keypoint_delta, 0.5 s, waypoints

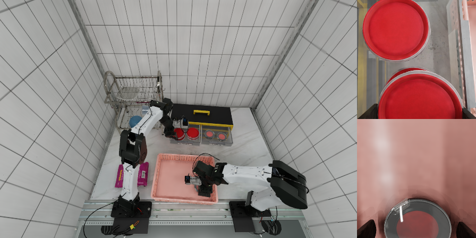R 125 866 233, -25 97 1, 7 1 100, 78. L -5 730 500, 50 86 -8, -13 -2 -99, 81. Camera 886, 0 77 64, 100 0 0

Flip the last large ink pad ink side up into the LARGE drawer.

R503505498500501525498500477 L496500503497502491499500512
